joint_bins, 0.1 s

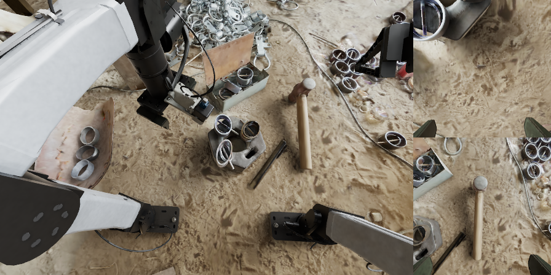R joints -13 77 98 -83 -6 -12, 280 -272 307, 49 1 -87, 2 -100 1, 92. L joints -18 93 88 -88 5 101, 254 132 179, -6 -8 -100, -87 48 2, 86. Camera 38 26 542, 38 6 -92, 5 -100 -4

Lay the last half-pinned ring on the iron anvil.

128 128 128 128 128 128 255 132 126 128 127 126 132 239
